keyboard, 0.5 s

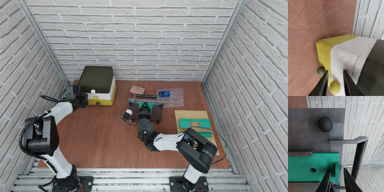R 16 691 483, 7 0 100, -1 -100 0, 25. L -386 788 612, 2 69 72, 0 -72 69, 32. Camera 905, 1 78 63, 100 -1 0

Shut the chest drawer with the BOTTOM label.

R> r1 x12 L> d2 r12 s27 e2 j3 z2
